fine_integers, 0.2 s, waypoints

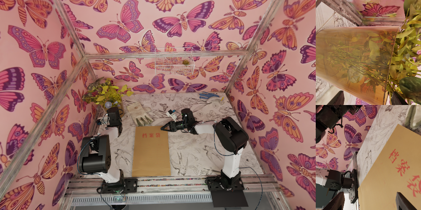R 306 39 118, -6 97 -24, 44 -19 -88, 64. L 436 392 152, 83 40 -39, 35 16 92, 60. Camera -126 73 891, 64 0 -77, -2 -100 -2
30613,3892,11821,-17657,-4565,-2667,6392,43563,39164,15163,11829,18754,12528,5977

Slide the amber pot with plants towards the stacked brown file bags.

33515,11015,12815,-16037,-6578,-3481,7408,43849,38874,14972,12090,18564,12412,6032
